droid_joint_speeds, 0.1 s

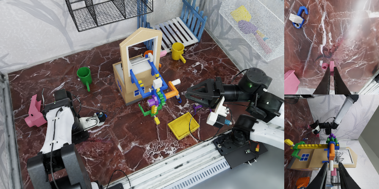R joints 29 24 23 1 -38 -90, 150 -100 286, 39 92 1, -2 -1 100, 27. L joints -3 86 55 -58 1 80, 249 288 65, 2 -2 -100, -99 -11 -2, 9. Camera -105 181 857, 47 -21 -86, -40 -92 0

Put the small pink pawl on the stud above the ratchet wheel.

[0.00, 0.00, 0.00, 0.00, 0.00, 0.00, 0.70, 0.00, -0.22, 0.18, 0.19, 0.48, -0.87, 1.00]
